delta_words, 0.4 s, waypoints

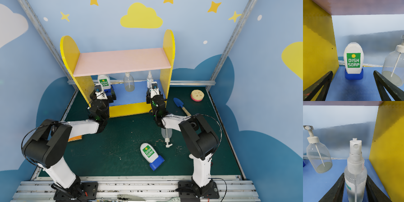R 14 582 569, -17 2 99, 99 -1 17, 42. L -285 556 541, -22 -10 97, 98 -1 22, 92. Camera 800, 1 78 63, 100 -2 0

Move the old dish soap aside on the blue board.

R left 1 up 5 away 5 tipaway 1 cw 1 tipleft 1 close 42 L left 1 down 5 away 15 tipnear 1 cw 1 open 1
